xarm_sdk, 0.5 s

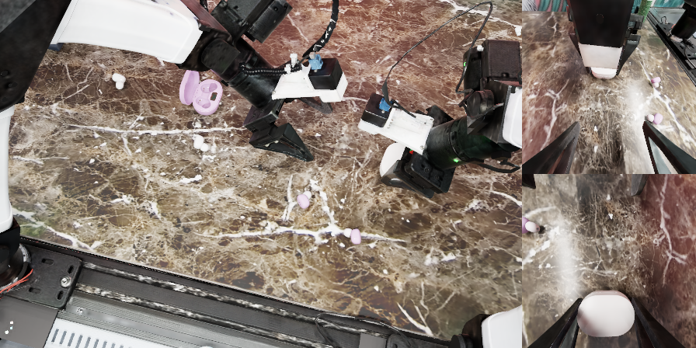R 273 -184 19, 10 46 -89, 98 -18 1, 59. L 279 -57 51, -16 -78 -60, -99 14 8, 83. Camera -94 -70 700, 40 10 -91, 23 -97 0
right.set_servo_cartesian([272.6, -183.8, 19.0, 179.2, -27.7, 79.7])
right.set_gripper_position(539)
left.set_servo_cartesian([279.0, -57.4, 50.8, 172.5, -52.4, -92.1])
left.set_gripper_position(760)

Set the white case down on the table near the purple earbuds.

right.set_servo_cartesian([267.9, -177.5, 19.6, 180.8, -29.8, 79.7])
right.set_gripper_position(480)
left.set_servo_cartesian([286.4, -68.8, 73.4, 178.3, -57.1, -98.4])
left.set_gripper_position(750)
